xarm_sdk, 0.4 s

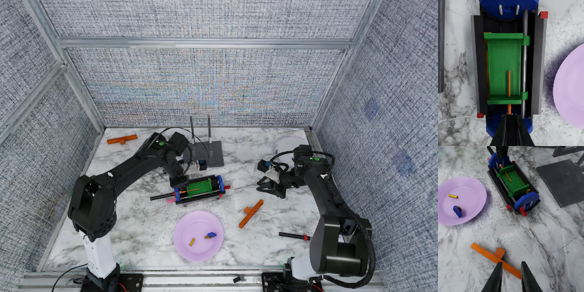R 288 -210 170, 19 73 -66, 97 -25 0, 22. L 333 72 115, 5 -28 -96, -97 -24 1, 11. Camera -126 -51 887, 65 -1 -76, -1 -100 1
right.set_servo_cartesian([288.0, -210.4, 170.5, -180.0, -48.9, 75.5])
right.set_gripper_position(200)
left.set_servo_cartesian([333.0, 71.9, 115.2, 179.1, -16.4, -76.0])
left.set_gripper_position(100)

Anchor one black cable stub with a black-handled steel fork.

right.set_servo_cartesian([287.9, -210.4, 170.3, -179.9, -48.9, 75.5])
right.set_gripper_position(196)
left.set_servo_cartesian([333.4, 83.7, 106.3, 179.7, -17.0, -76.4])
left.set_gripper_position(0)
